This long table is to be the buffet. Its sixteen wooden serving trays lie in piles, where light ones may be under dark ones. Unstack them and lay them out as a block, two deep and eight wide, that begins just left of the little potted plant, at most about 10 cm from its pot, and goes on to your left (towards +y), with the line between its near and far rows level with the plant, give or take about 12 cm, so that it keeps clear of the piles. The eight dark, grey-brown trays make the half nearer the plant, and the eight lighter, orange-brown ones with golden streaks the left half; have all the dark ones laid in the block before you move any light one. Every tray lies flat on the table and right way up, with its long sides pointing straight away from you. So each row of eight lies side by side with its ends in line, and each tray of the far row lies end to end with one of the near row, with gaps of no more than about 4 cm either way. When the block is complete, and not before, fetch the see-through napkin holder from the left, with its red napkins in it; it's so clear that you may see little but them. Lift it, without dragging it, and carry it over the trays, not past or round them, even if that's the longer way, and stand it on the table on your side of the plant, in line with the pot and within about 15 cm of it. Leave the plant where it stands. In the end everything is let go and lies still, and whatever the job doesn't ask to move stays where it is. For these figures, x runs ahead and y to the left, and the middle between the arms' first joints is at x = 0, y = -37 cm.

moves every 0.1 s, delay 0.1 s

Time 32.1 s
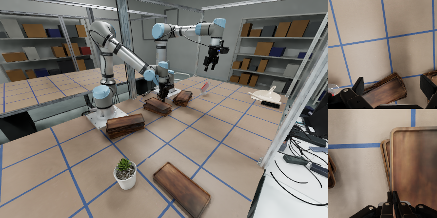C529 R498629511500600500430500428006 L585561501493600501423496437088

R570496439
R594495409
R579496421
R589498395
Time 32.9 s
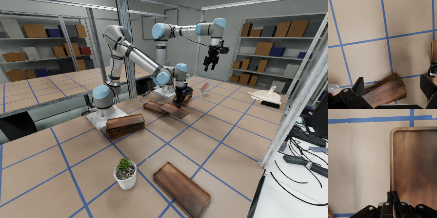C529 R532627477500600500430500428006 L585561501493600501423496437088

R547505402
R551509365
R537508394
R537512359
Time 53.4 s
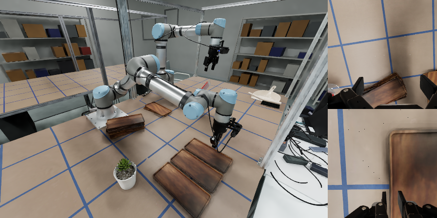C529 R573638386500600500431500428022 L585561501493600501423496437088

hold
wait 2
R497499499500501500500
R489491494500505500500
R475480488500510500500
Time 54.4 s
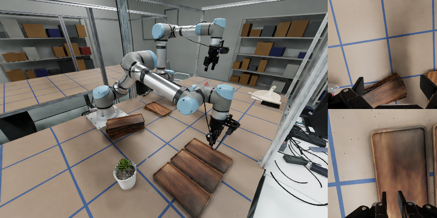C529 R565630382500600500423500436022 L585561501493600501423496437088

R418445480500529500500
R405442484500533500500
R392441491501537500500
R372437499501544500500
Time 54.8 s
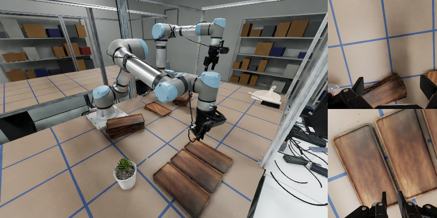C529 R543614376500600500409500460022 L585561501493600501423496437088

R395451502501536500500
R384454512500540500500
R376460524500543500500
R401471522500535500500
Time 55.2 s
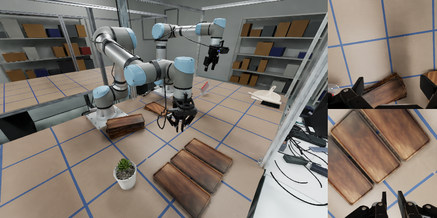C529 R516600376500600500400500492022 L585561501493600501423496437088

R390474533500539500500
R385481544500543500500
R408488538500534500500
R401494548500538500500
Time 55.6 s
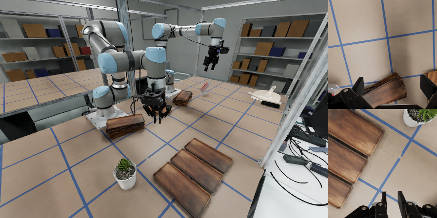C529 R489593382500600500403500525022 L585561501493600501423496437088

R400503558501541500500
R396512568501545500500
R398521575501547500500
R407530577501546500500
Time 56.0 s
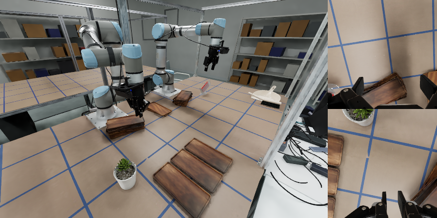C529 R464592395500600500417500555022 L585561501493600501423496437088

R419536574500543500500
R432539568500539500500
R446539558500534500500
R459534547500527500500
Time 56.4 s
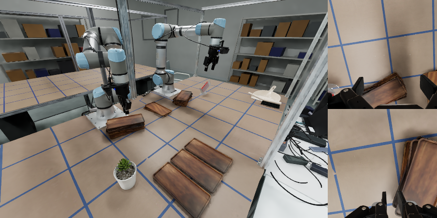C529 R444599412500600500442500582022 L585561501493600501423496437088

R471527534501520500500
R482518522501512500500
R490512513501507500500
R495507507501504500500
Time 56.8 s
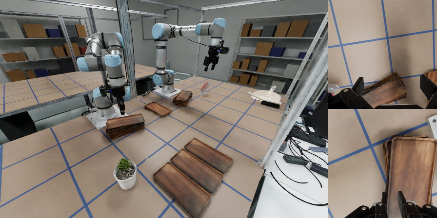C529 R435605421500600500458501591022 L585561501493600501423496437088

R498504504
R499503502
R499502501
R499502501
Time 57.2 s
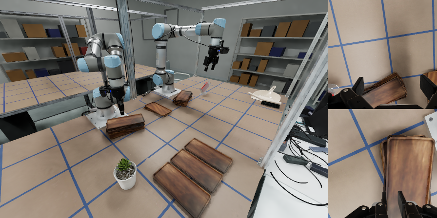C529 R435606422500600500460500592022 L585561501493600501423496437088

hold
hold
hold
hold
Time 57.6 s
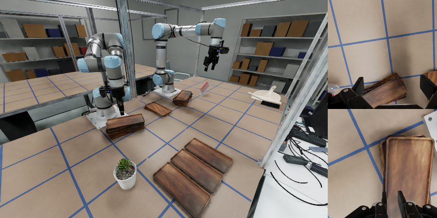C529 R434607423500600500461500592022 L585561501493600501423496437088

hold
R501505499
R501511498500501500500
R502517497500502500500
R502521497
R502523497500503500500
R502524498
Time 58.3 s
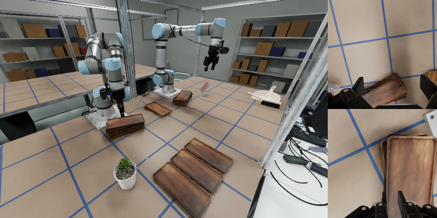C529 R435610422500600501462500592022 L585561501493600501423496437088

R501524498
R501524498499502500500
R501525499
R501524499
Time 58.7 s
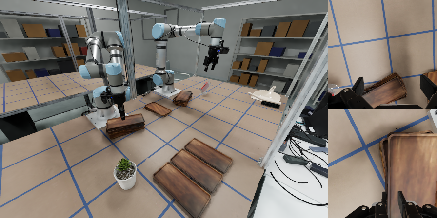C529 R435616422500600500463500593022 L585561501493600501423496437088

R501519499
R500518499
R500517499500501501500
R500515499
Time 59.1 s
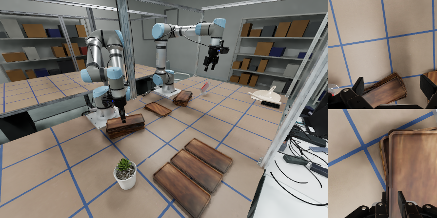C529 R435621421500600500464500593022 L585561501493600501423496437088

R500515500
R500514500
R500512500
R500510500
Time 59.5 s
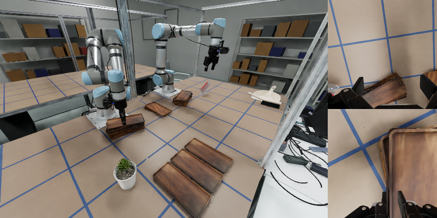C529 R435625421500600500465500594022 L585561501493600501423496437088

R500509500
R500507500
R500506500
R500504500500500500478
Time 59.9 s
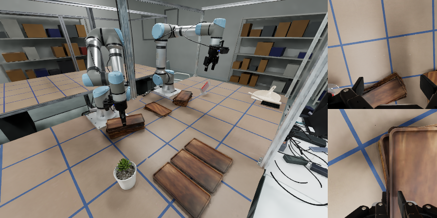C529 R435627421500600500465500594022 L585561501493600501423496437088

R500503499500500500478
R500502499500500500478
hold
R500499500500500500486
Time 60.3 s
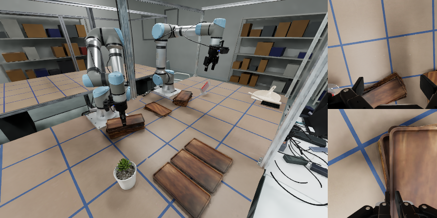C529 R435628421500600500465500594010 L585561501493600501423496437088

R500496500500500500494
R500490500500500500494
R500484500500500500494
R500479499
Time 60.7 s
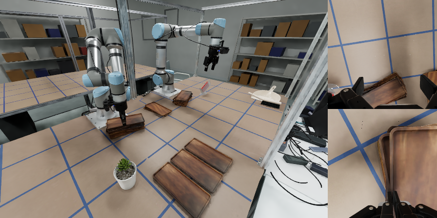C529 R435627422500600501465499594006 L585561501493600501423496437088

R500482499
R500487499
R501492499
R501495499
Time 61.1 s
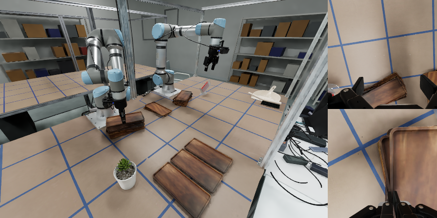C529 R435623422500600501465499594006 L585561501493600501423496437088

R501497499
R501498499
R501498499
hold
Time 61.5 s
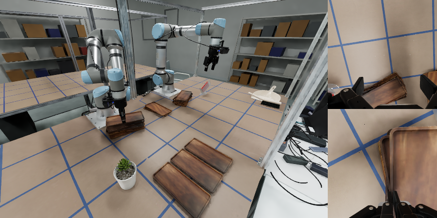C529 R435623422500600500465499594006 L585561501493600501423496437088

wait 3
R500500499
R502499497500496500494
R506498494500491500494
R510496490500484500494
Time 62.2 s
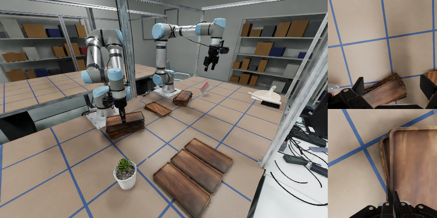C529 R435622421500600500464500593006 L585561501493600501423496437088

R515494486500478500494
R520492482500472500494
R525491479500466500494
R531491476500460500494
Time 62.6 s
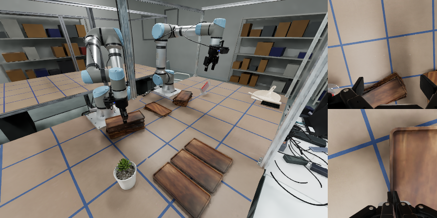C529 R439621418500600500449500586006 L585561501493600501423496437088

R536491473500456500494
R541492472500452500494
R545494471500449500494
R549496470500446500494
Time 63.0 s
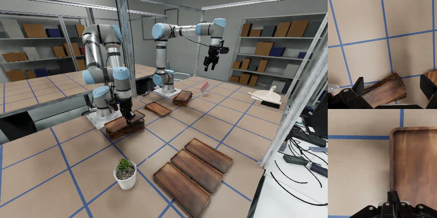C529 R447618412500600500422500563006 L585561501493600501423496437088

R553498471500444500494
R556501472500443500494
R558503474500443500494
R560506476500444500494
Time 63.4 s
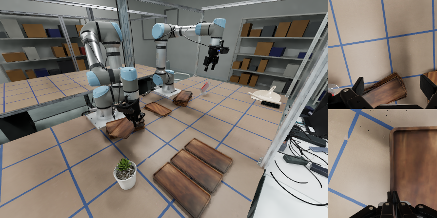C529 R459618405500600500402500522006 L585561501493600501423496437088

R560508478500445500494
R560511481500447500494
R558512484500450500494
R555513487500453500494
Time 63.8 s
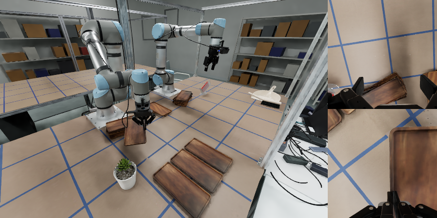C529 R474619400500600500403500476006 L585561501493600501423496437088

R551514490500458500494
R545514492500462500494
R539513494500468500494
R531511496500474500494
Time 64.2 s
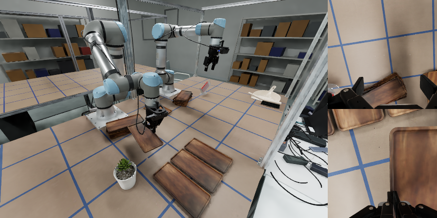C529 R486622397500600500418500443006 L585561501493600501423496437088

R523508497500482500494
R514505499500488500494
R508503499500493500494
R504502500500497500494
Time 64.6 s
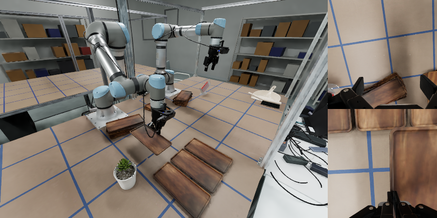C529 R492624397500600500429500429006 L585561501493600501423496437088

R502501500
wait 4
R496503496
R493506493
R489508489
